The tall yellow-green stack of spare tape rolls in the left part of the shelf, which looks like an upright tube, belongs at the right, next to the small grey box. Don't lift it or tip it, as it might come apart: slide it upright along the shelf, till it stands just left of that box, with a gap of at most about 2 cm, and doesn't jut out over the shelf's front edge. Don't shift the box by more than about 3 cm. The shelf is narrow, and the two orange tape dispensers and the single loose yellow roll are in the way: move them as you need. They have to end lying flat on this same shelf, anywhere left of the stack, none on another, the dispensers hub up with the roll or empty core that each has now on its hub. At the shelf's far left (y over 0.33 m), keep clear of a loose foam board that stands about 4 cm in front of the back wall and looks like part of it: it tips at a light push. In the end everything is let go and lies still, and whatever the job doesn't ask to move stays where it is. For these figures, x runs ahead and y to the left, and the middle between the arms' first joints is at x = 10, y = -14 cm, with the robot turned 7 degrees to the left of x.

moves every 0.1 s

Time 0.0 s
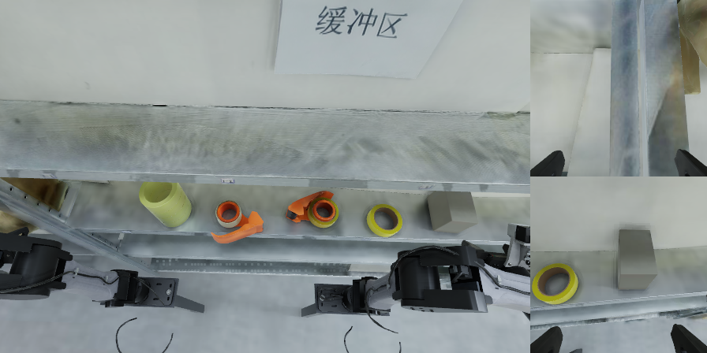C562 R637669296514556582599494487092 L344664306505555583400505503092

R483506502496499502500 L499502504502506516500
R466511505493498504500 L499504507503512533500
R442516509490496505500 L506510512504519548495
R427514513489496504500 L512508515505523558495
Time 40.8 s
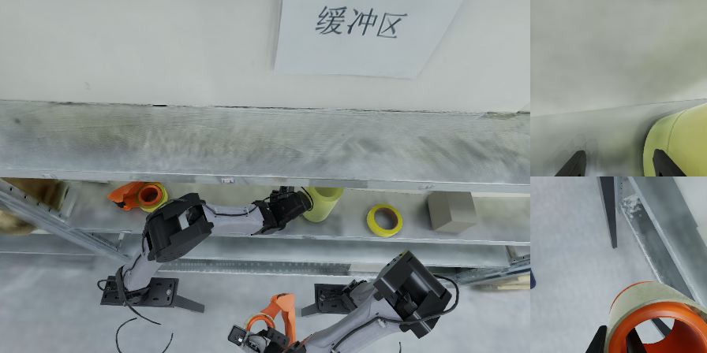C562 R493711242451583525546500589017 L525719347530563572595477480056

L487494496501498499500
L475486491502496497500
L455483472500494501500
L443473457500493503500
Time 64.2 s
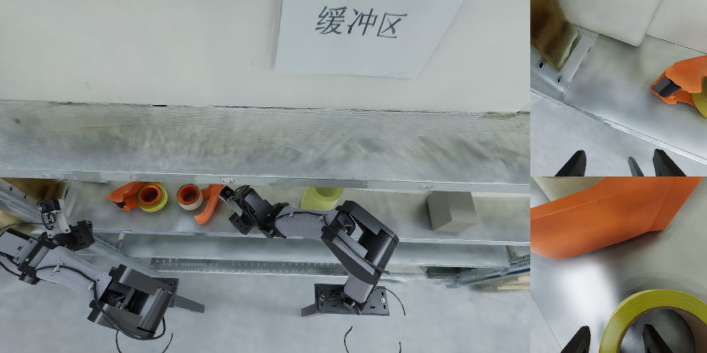C562 R478719333450578537560500580046 L369698310475572564593499537057

R501502498
R501502498
R501502498
R501502499
R501502499
R501502499
R501502498
R501502499
R501501499
R501501499
R501501499
R501501499
hold
R503492497498499499500
R505482496498499497500
R506475496498500497500
R504466499
R507456505503503502500
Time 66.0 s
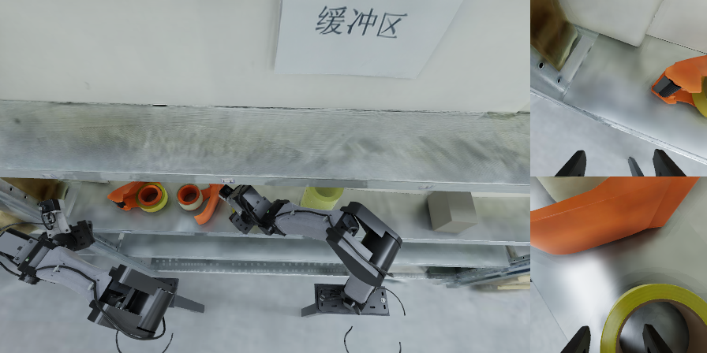C562 R478715333452581535560500580046 L369698310475572564593499537057

R510451510505505503500
R520451523511511507500
R528452535515517512500
R544462543519525512500
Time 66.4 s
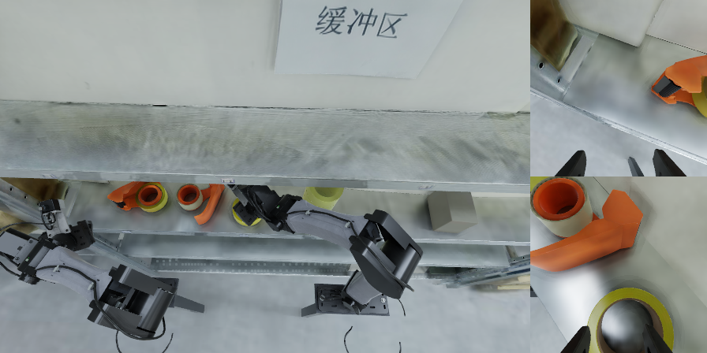C562 R484703339452574547567497574046 L369698310475572564593499537057

R555472546521531512500
R556483539520536509500
R554487533519539509500
R549497522517540506500
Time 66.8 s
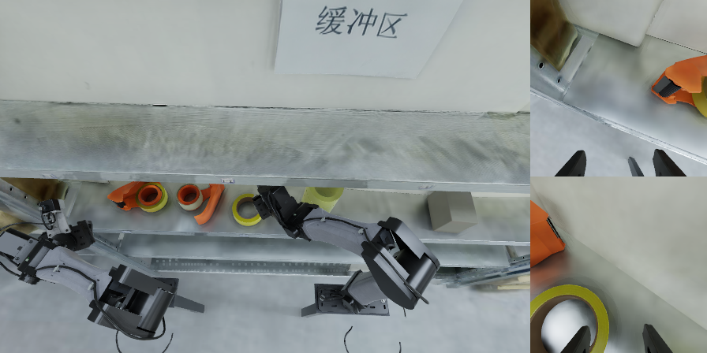C562 R501704348469565570587489548046 L369698310475572564593499537057

R549506514515542503500
R546507508514543500500
R544510502512542497500
R543511500512541496500
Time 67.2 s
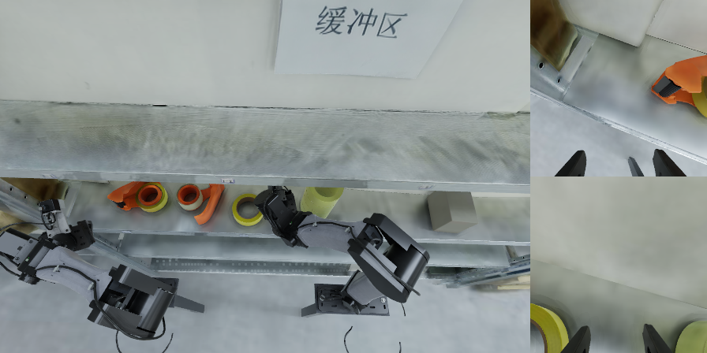C562 R513709349499557582598483512046 L369698310475572564593499537057

R542510500512540496500
R534508505511535497500
R527506509510530498500
R520505514508522499500
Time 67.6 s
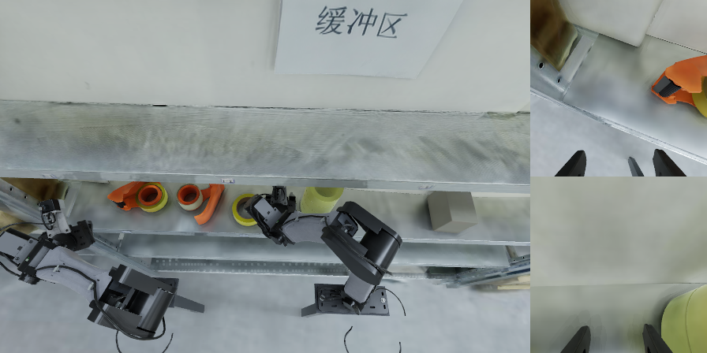C562 R520714351525552582597481482046 L369698310475572564593499537057

R516506518507517500500
R513503511504510499500
R511499504502505498500
R507495499502502499500
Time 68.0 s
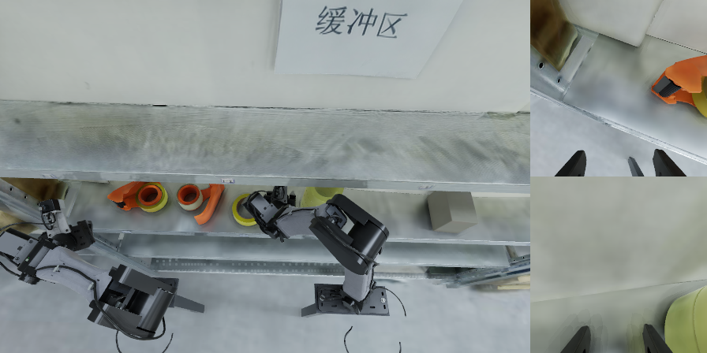C562 R521717354532550580595482474046 L369698310475572564593499537057

R506494499
R506494499
R506494499
R506494499
R506494499
R506494499
R506494499
R505495499
R503496499
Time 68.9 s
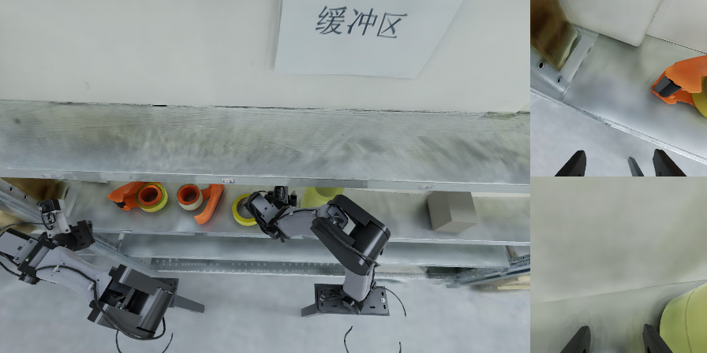C562 R522716354533549581594481473046 L369698310475572564593499537057

R502498500
hold
hold
hold
R497502490489500500500
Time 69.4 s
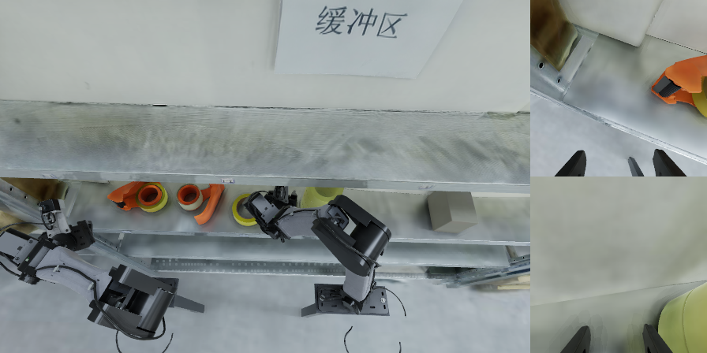C562 R523715354533549581594481472046 L369698310475572564593499537057

R494502481480500500500
R484503482481499501500
R478505485485497501500
R483508488491496500500
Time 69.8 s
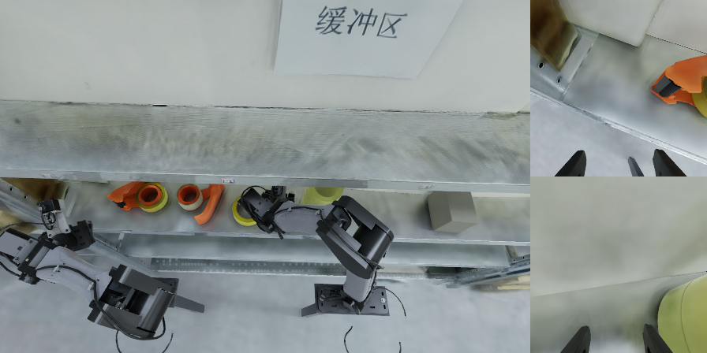C562 R520713351533557575594480473046 L369698310475572564593499537057

R490508494495496499500
R494508498496498499500
R494508499497498499500
R494508498497498499500
R494508498497498499500
R495508499497498499500
R495508499497498499500
R495507499497498499500
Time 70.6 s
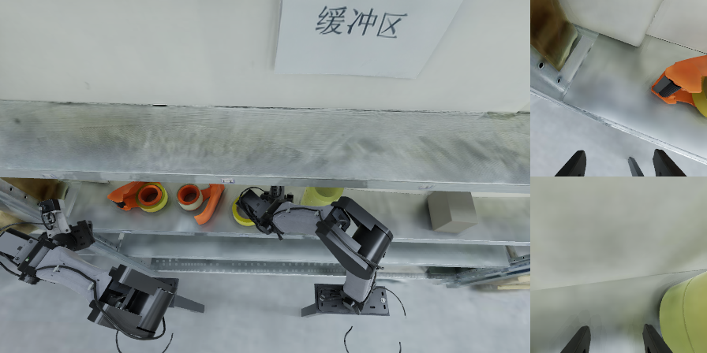C562 R519714350533558575594480474046 L369698310475572564593499537057

R495507499497498500500
R495505499497498500500
R495502499
R497500500
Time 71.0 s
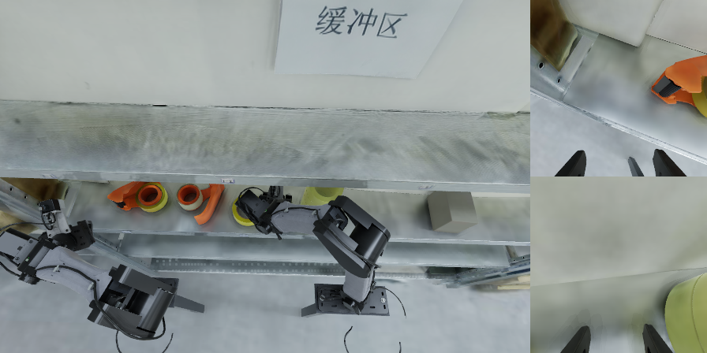C562 R518715350531559574595480476046 L369698310475572564593499537057

R499501500
hold
R502501499
hold
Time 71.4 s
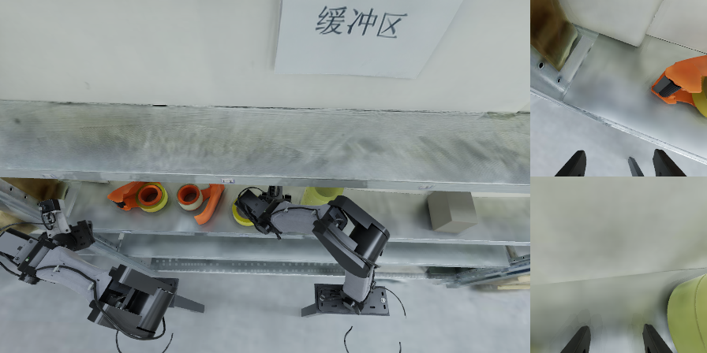C562 R517715350531560574595480476046 L369698310475572564593499537057

hold
hold
R505498502501499501500
R508497503501498503500
